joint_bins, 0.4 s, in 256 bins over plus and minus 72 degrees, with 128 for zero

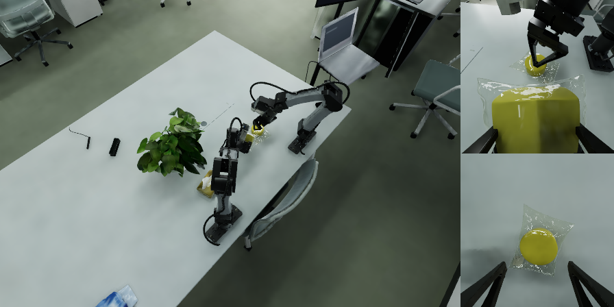R joints 31 71 42 -43 3 36, 222 -210 77, 30 11 -95, -8 -99 -14, 92. L joints -53 96 49 7 21 14, 210 -57 102, 13 -79 -59, -98 -19 4, 72. Camera -266 579 1314, 34 -37 -86, -74 -68 0

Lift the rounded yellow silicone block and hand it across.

127 154 136 128 128 129 255 128 128 128 128 128 128 181
